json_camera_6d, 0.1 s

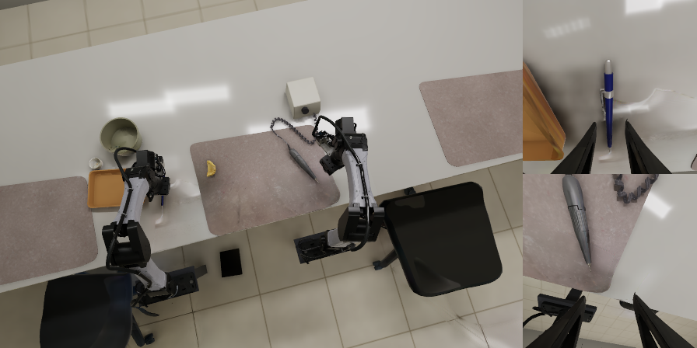R 262 -34 1154, -1 23 97, 82 -55 14, 61. L -391 63 1232, 0 23 97, 100 0 0, 34. Camera 1243, 1 -22 -98
{"right": {"position": [0.262, -0.034, 1.154], "rotation": [-0.565, -0.805, 0.180, 0.825, -0.548, 0.139], "gripper": 0.061}, "left": {"position": [-0.391, 0.063, 1.232], "rotation": [-0.001, -0.973, 0.231, 1.000, -0.001, 0.000], "gripper": 0.034}}

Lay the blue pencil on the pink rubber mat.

{"right": {"position": [0.310, -0.009, 1.124], "rotation": [-0.628, -0.759, 0.172, 0.778, -0.609, 0.151], "gripper": 0.061}, "left": {"position": [-0.391, 0.064, 1.240], "rotation": [-0.010, -0.971, 0.240, 1.000, -0.010, 0.001], "gripper": 0.034}}
